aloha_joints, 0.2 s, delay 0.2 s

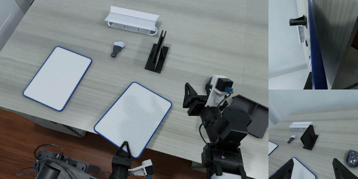R joints 6 59 38 5 -17 8, 356 -166 250, 89 37 -27, 32 -92 -22, 72. L joints -95 112 49 -61 -70 -33, 140 22 67, 95 10 -28, -29 1 -96, 8. Camera 60 -33 807, 38 10 -92, 26 -96 0
[-1.659, 1.954, 0.858, -1.057, -1.225, -0.577, 0.08, 0.100, 1.034, 0.661, 0.081, -0.291, 0.141, 0.76]

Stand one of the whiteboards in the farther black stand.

[-1.566, 1.738, 0.906, -1.117, -1.207, -0.410, 0.00, 0.148, 0.816, 0.612, 0.020, -0.128, 0.003, 0.82]
